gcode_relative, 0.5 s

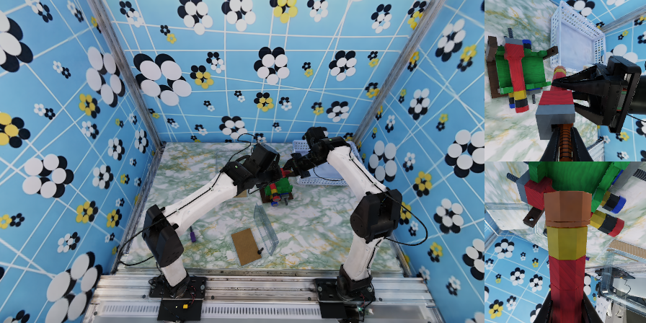R 376 -97 217, 5 68 -73, -86 -34 -38, 26. L 331 -57 273, 50 -57 -65, 0 -76 66, 9. Camera -124 65 896, 64 1 -77, 1 -100 0

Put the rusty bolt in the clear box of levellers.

T1 G91 G1 X0.2 Y0.0 Z0.0 A0.0 B0.0 C0.0 S0.0
T2 G91 G1 X-1.1 Y1.4 Z-4.2 A0.9 B0.3 C-0.2 S7.3
